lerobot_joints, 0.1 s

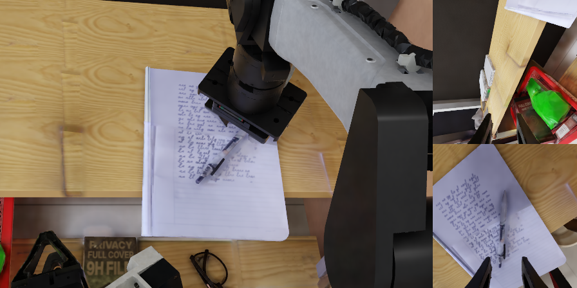R joints 4 114 89 -56 8 41, 415 -224 75, 16 -12 -98, -61 -79 0, 35. L joints -68 104 36 18 -65 28, 263 -11 65, 94 10 -32, -29 -27 -92, 29. Camera -8 -17 683, 53 -23 -81, -11 -97 21
{"right_j1.pos": 4.0, "right_j2.pos": 114.5, "right_j3.pos": 89.3, "right_j4.pos": -55.8, "right_j5.pos": 7.6, "right_j6.pos": 41.0, "right_grip.pos": 38, "left_j1.pos": -67.8, "left_j2.pos": 103.7, "left_j3.pos": 35.9, "left_j4.pos": 17.5, "left_j5.pos": -65.4, "left_j6.pos": 28.4, "left_grip.pos": 31}

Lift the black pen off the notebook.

{"right_j1.pos": 5.0, "right_j2.pos": 120.9, "right_j3.pos": 94.6, "right_j4.pos": -56.9, "right_j5.pos": 8.6, "right_j6.pos": 46.4, "right_grip.pos": 37, "left_j1.pos": -70.2, "left_j2.pos": 115.8, "left_j3.pos": 36.7, "left_j4.pos": 41.9, "left_j5.pos": -69.8, "left_j6.pos": 44.1, "left_grip.pos": 30}
